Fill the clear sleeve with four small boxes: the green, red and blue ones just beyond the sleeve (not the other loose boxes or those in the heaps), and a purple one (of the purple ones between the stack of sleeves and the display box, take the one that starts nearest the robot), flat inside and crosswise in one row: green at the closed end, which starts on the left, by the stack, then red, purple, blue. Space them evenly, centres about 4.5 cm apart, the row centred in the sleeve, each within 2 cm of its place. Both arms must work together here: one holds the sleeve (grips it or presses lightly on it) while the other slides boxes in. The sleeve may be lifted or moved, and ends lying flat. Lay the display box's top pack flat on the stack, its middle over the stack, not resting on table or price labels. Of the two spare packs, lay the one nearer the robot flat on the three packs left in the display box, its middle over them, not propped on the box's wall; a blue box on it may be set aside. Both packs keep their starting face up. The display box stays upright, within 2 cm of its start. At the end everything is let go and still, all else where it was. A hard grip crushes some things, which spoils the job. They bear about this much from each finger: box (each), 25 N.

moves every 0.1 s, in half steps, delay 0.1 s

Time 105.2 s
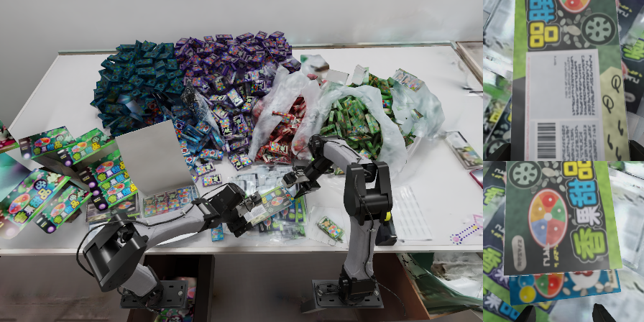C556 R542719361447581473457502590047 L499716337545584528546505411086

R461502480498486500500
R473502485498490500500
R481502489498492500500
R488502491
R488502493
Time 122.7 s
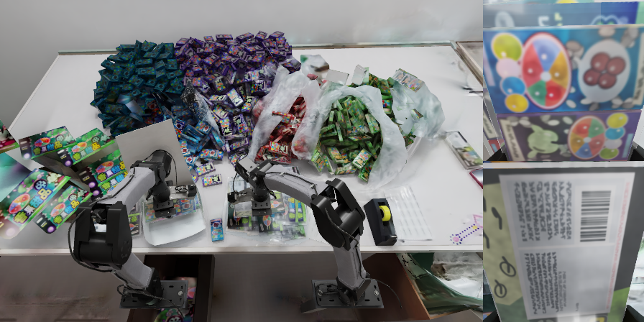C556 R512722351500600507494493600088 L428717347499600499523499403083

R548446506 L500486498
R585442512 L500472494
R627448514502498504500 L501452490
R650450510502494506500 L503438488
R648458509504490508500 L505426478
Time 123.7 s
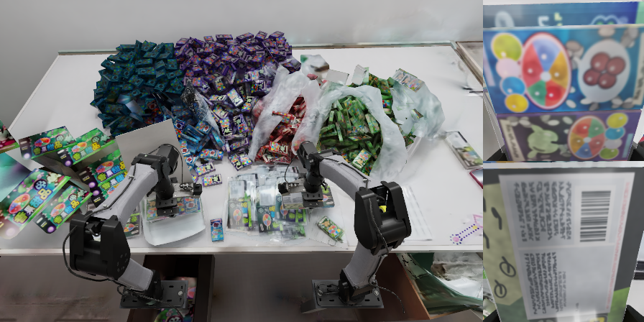C556 R560719356502600500499500600088 L438704343499600498517499401083

R619484516511480513500 L634492511502490496500
R609492514511478513500 L635506521500490496500
R570510512511480511500 L635512527500492494500
R534532508510482508500 L637510527502494492500
R504540504508484508500 L641508531505494490500
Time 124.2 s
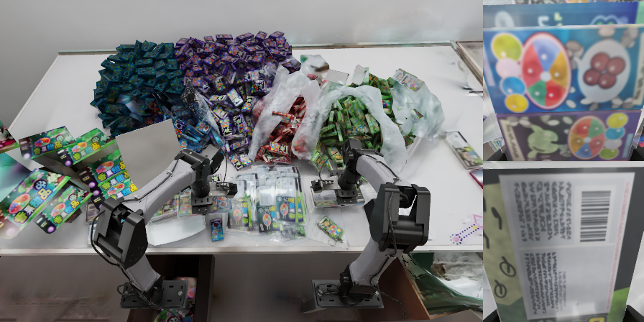C556 R586720359499600502496498600088 L466704344498600499510499401083

R488538505506486508500 L645508531505496490500
R488520509508490508500 L641510529503496490500
R488504509508494506500 L635510525500498492500
R488498505506496506500 L619518520498496492500
R488498501504496506500 L609526516496496494500
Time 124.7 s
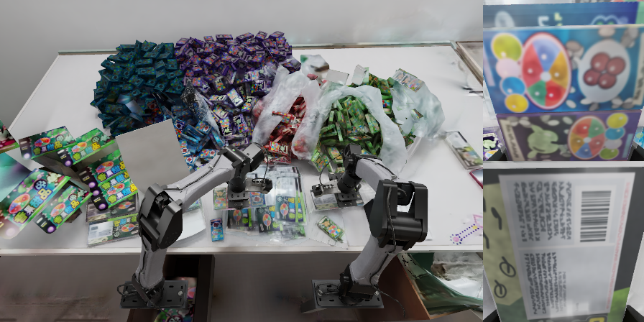C556 R587726359498600503491497600088 L496706351502600503505503400083

R488498499504496506500 L580544506496496496500
R488498499504496506500 L560556503494494496500
R490498499504498506500 L540562500496492496500
R492496500 L542560508498492492500
R494494500 L539548514503492488500
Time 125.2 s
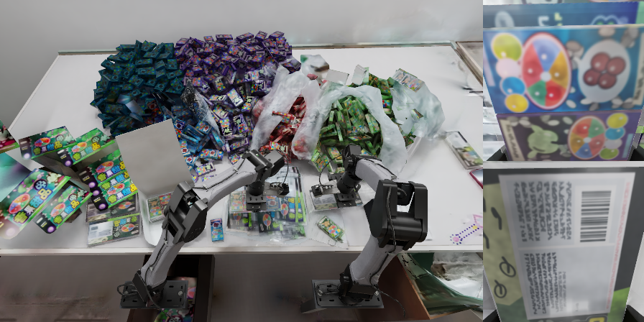C556 R586726359497600504490496599088 L508716351499600500503500400083

R494494500 L533542512503494488500
R496494500 L526528509503494490500
R496494500 L520522507500494492500
R496494498 L516520505500494492500
R498494500 L516518505500496492500
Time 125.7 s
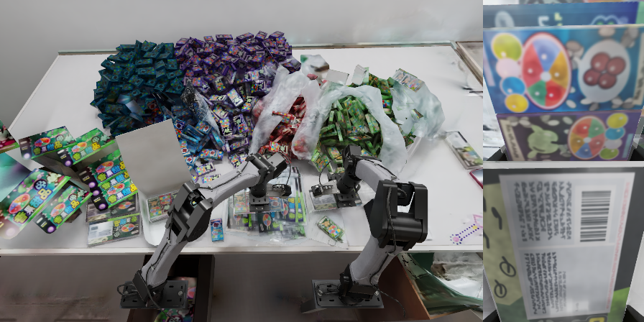C556 R585726359496600505490495599088 L510720352501600502504502400083

R500496500 L516516505500496492500
R502496500 L514516503498496492500
R502496500 L512514501498496494500
L508510500
R502496500 L506506500
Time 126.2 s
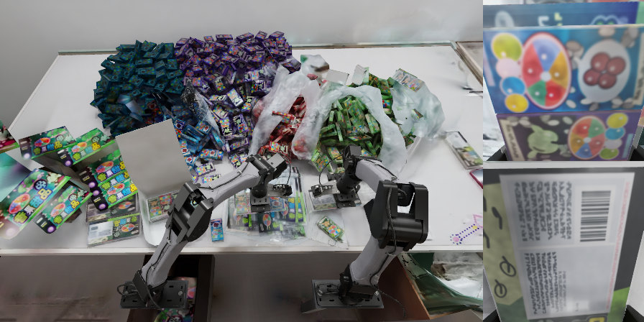C556 R585726359494600505490495599088 L512722353503600502506502400083

R502496500
R502496500
hold
R502498500
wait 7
R504498500
R504498500
hold
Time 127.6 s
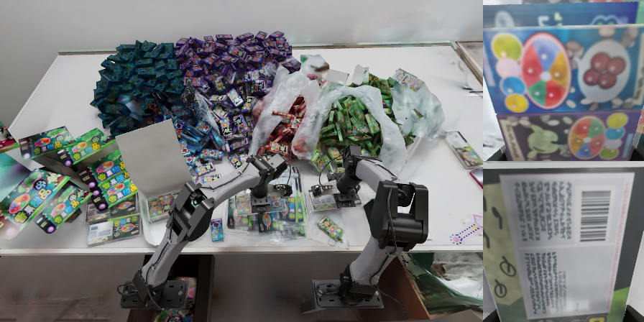C556 R585726359495600505490495599088 L512722353504600501506501400083

hold
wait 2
R502500502500500498514 L500498502500500500514
R500500502500500500505 L500498502500500500509
L500498502500500500506
hold
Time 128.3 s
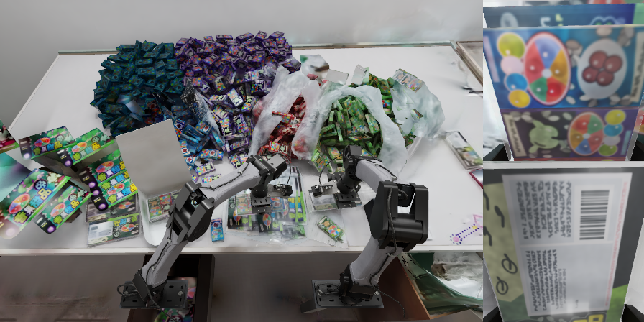C556 R585726359495600505490495599091 L512722353504600501506501400091

hold
hold
R500484502506500500500 L498484498502500498500
R500468502510500499500 L496470496504500496500
R498448502518500499500 L496448498508500492500
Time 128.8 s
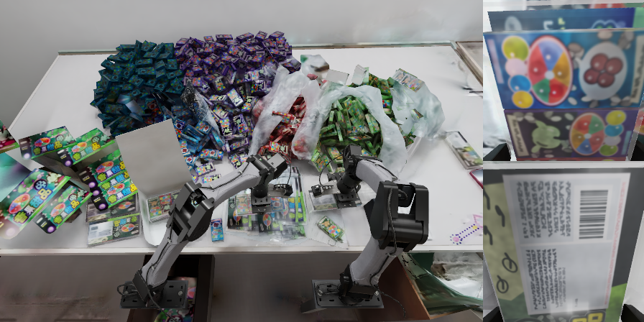C556 R585725359495600506490494599091 L513722353505600502506501400091

R498438500520498497500 L496426498511500489500
R499438490506502500500 L484402499511498489500
R499444478490506503500 L470384500508496490500
R499440474478510507500 L437388487504478494500
R499430476474512509500 L407398473500462496500
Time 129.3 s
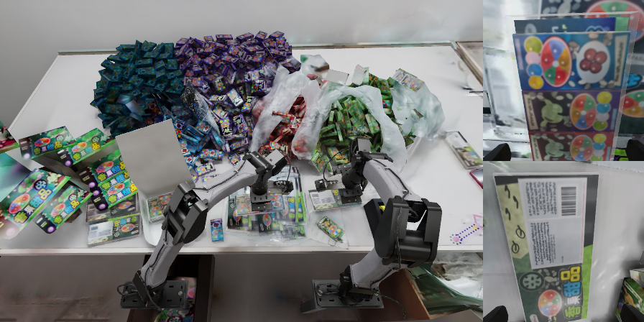C556 R585710360496599515490485598091 L512714353508600505507504400091

R498432470470514508500 L378414462498442498500
R498444462465514510500 L364428455494430500500
R496482462465512510500 L362440453494422500500
R496510466471508511500 L360446453494416500500
R493526474478506509500 L358454451498408500500
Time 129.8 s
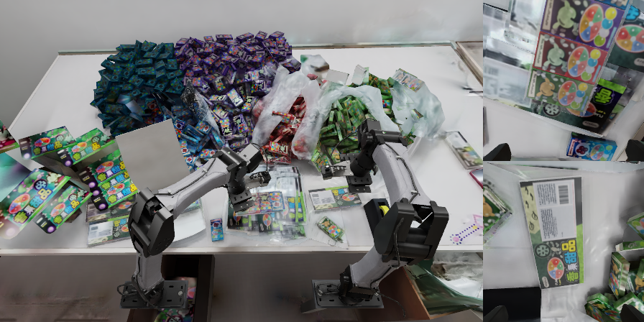C556 R586694358496600508496492600091 L491702347507600505541502409091

R495526486484504507500 L358456453502404500500
R494524496488504507500 L362466455508400502500
R494524498490502507500 L364472463512398505500
R496520502492502506500 L367482467516396507500
R496510502 L369488473518396507500
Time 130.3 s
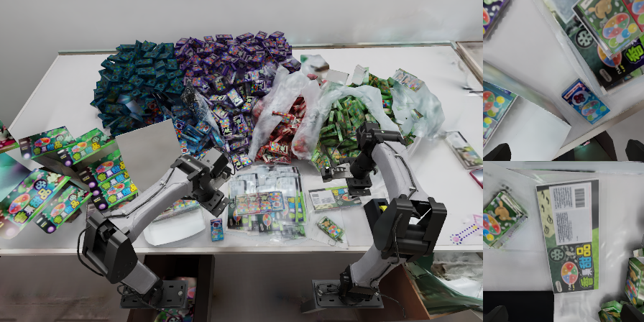C556 R586696356493600500498500600091 L465696339504599510587502452091

R498504502 L371490475520394509500
L371490477522394509500
L373492478524396509500
L371492475521396511500
L369494473521396511500
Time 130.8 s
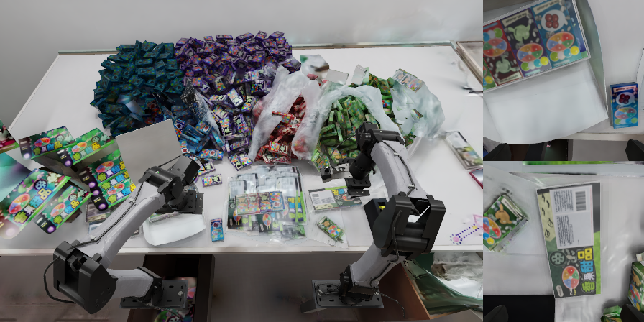C556 R585697356492600499498501600091 L446695335494598517600505507091

L369494471521396513500
L368496463519396515500
L370496461519398515500
L368502459519398515500
L368508457519400517500
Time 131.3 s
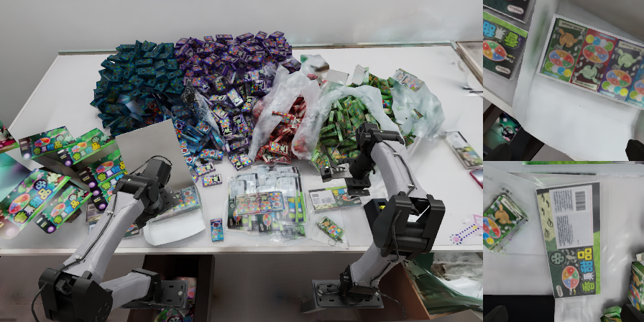C556 R585697356492600499498501600091 L424695333479596518575504566091

L364520459519400519500
L364528463521402523500
L361544471525406527500
L361556477526410531500
L366566487526418533500
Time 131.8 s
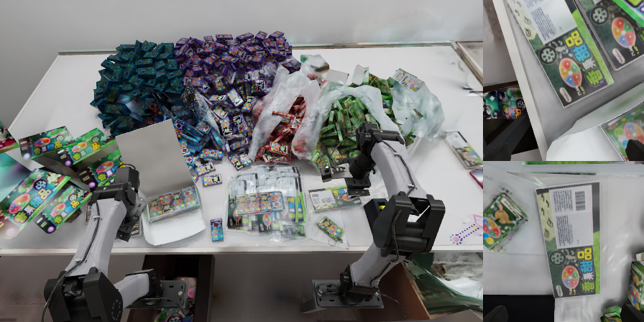C556 R585697356492600499498501600091 L397703325463593504515502599091

L374570500524426533500
L401562519520450531500
L422554534519468527500
L444544541515482523500
L452540538511488521500
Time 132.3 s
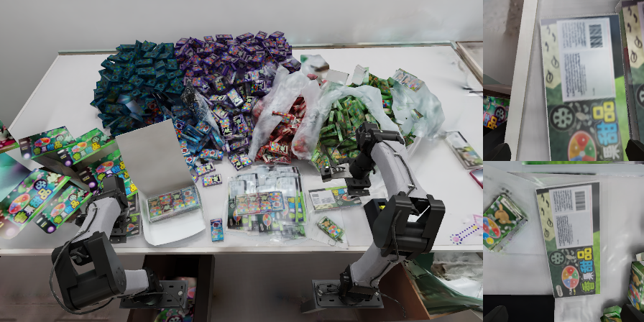C556 R585697356492600499498501600091 L383717327456590497486497599091

L463524520509490518500
L470506506507492516500
L474494495505492516500
L479492487501492514500
L481494483499492514500
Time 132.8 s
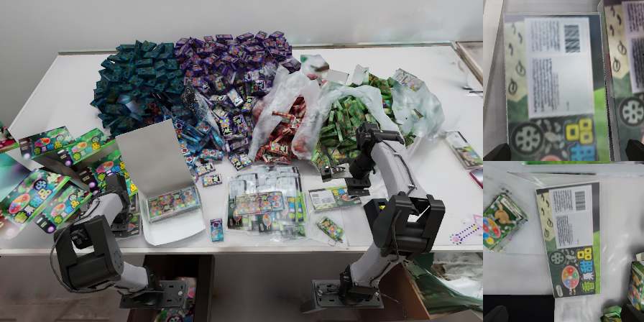C556 R585697356492600499498501600091 L380722333454589500484492598091

L481494481499494512500
L485496483499494510500
L489494489500496508500
L494490498502498506500
L498492500
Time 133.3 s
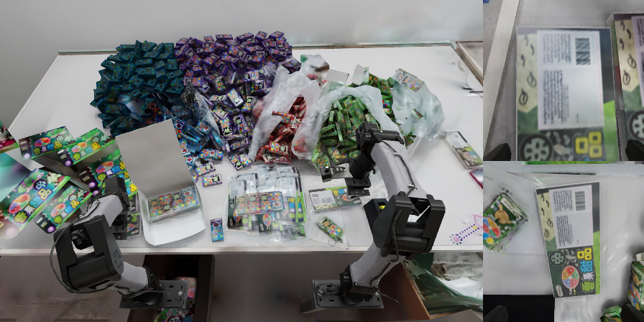C556 R585697356492600499498501600092 L378722330450586497481492598091

L500494502
L502496502
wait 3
L500510502496502498500
L498520502490500495500
L498526502488500495500
L498532500484500493500
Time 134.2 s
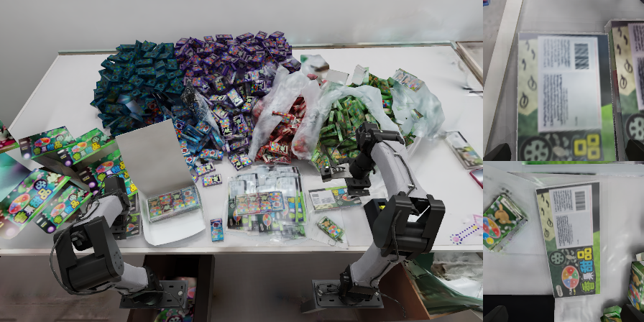C556 R585697356492600499498501600092 L377722330449586497481492598091

L496528504486500493500
L496524508488500495500
L495518510492500496500
L498516506492500496500
L500514504494500496500
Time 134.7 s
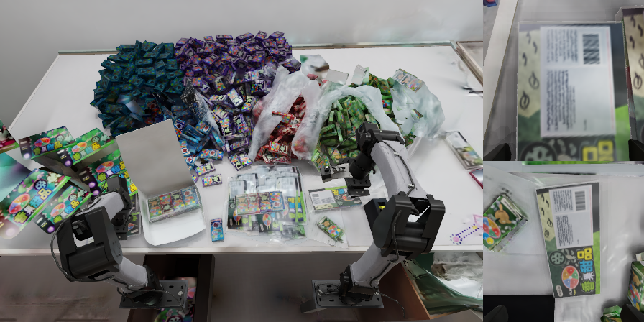C556 R585697356492600499498501600092 L377726330450586492481498598091

L500510504494500496500
L498508504
L498508504
L500506502
hold
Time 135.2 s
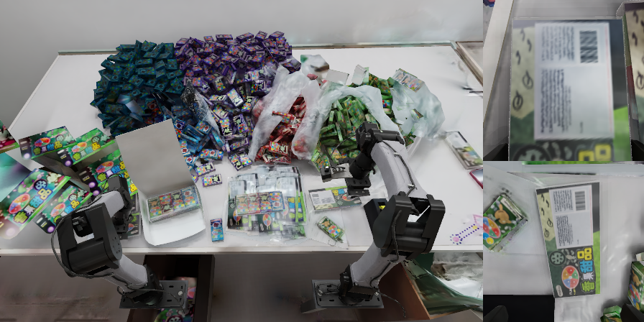C556 R585697356492600499498501600092 L377727331451586491481500598091

hold
L502502496
L502502496
L504502496
L504502496
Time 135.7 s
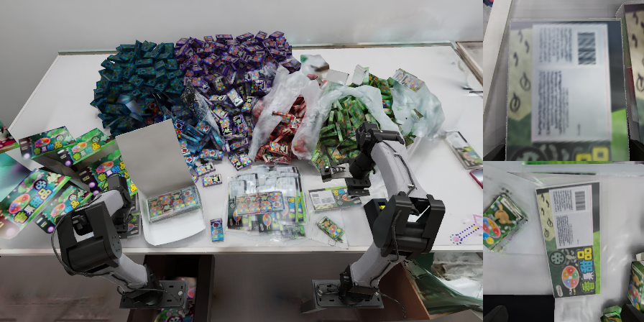C556 R585697356492600499498501600092 L376727331451587490480500598091

L504502498
hold
hold
hold
hold
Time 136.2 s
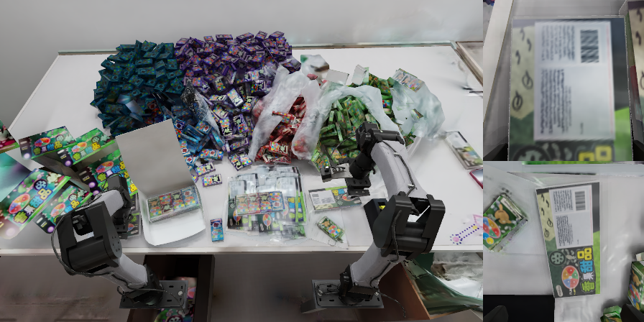C556 R585697356492600499498501600092 L377727331452587489480501598091

L500500500502502500488
L500500500500502500488
L500500500500502500494
hold
hold
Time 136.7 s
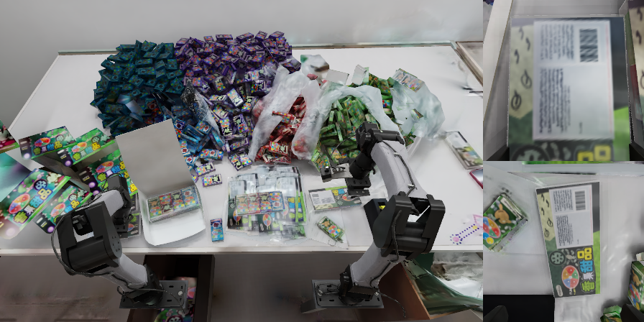C556 R585697356492600499498501600092 L377727331452587489480501598083

hold
L500500500500500500507
hold
L490484494
L483468487
L477438473
L480408463
L498378466504510504500
L516364465502520504500
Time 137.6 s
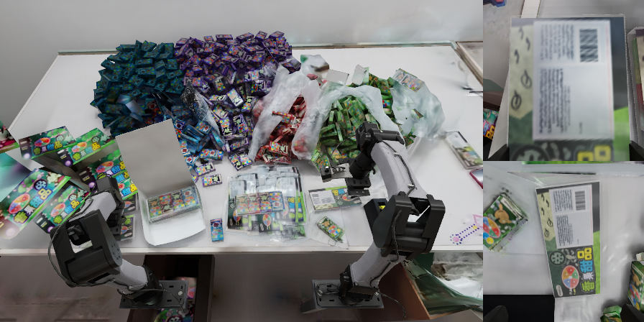C556 R585697356492600499498501600092 L374720326453587489480501598083

L549388480498548502500
L574414496496572500500
L592442511492590498500
L597458517492600498500
L593474515490602499500
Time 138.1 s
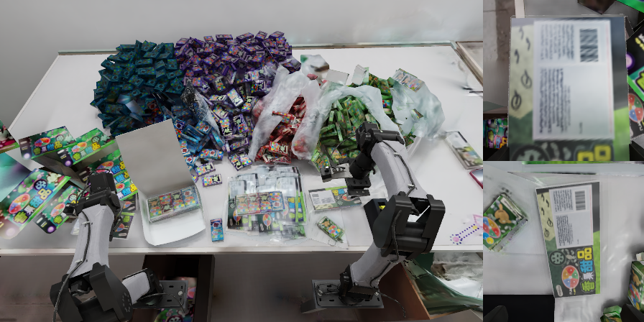C556 R585697356492600499498501600092 L384699326451586511515497599083

L589482515492604502500
L585486516496604502500
L583488520498606502500
L581492522500608500500
L583496524500610500500
